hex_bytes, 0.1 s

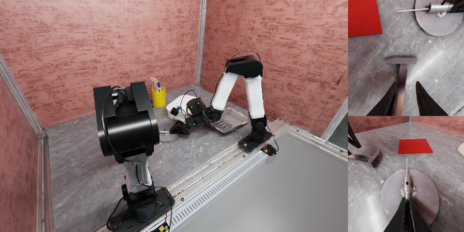R -10 537 670, -85 52 1, 1 0 100, 11. L -149 506 512, 9 93 35, 99 -5 -11, 40. Camera 561, 0 55 84, 100 0 0

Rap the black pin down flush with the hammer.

800800800800800800FFF7E17FA8028097F27F7917
